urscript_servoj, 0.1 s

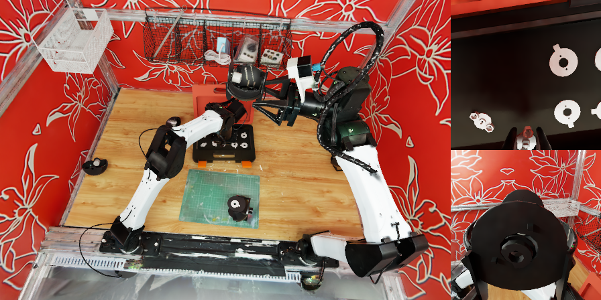R joints 16 72 84 -10 -65 2, 261 -76 493, 17 99 1, 99 -17 -1, 59. L joints -37 140 121 -58 -8 -31, 436 8 40, 26 -2 -97, -8 -100 0, 16. Camera -153 -9 897, 54 1 -84, 6 -100 2
servoj([0.2743, 1.2647, 1.4710, -0.1791, -1.1431, 0.0398]) # right
rq_move(99) # right
servoj([-0.6531, 2.4467, 2.1112, -1.0076, -0.1437, -0.5425]) # left
rq_move(211) # left

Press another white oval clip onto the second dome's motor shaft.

rq_move(129) # right
servoj([-0.6292, 2.3394, 2.1466, -1.1249, 0.0110, -0.5644]) # left
rq_move(225) # left
